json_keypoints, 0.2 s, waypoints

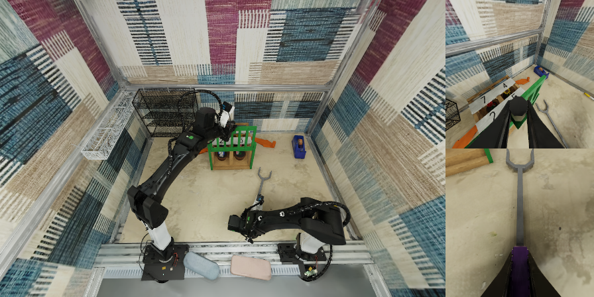R 173 -113 29, 65 -22 -73, -37 -93 -5, 21. L 433 -4 381, 67 -66 -35, -70 -72 1, 22. Camera -124 30 897, 64 1 -77, -1 -100 -2
{"right": {"points": [95.3, -86.4, 115.7, 181.0, -94.0, 29.7, 165.9, -132.0, 27.7]}, "left": {"points": [353.3, 74.2, 423.2, 418.7, -19.4, 380.9, 448.0, 10.7, 380.5]}}

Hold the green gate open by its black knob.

{"right": {"points": [95.9, -93.1, 103.3, 176.9, -115.4, 17.1, 169.4, -133.9, 17.1]}, "left": {"points": [353.2, 74.3, 423.1, 426.4, -11.5, 381.0, 440.4, 2.8, 380.9]}}
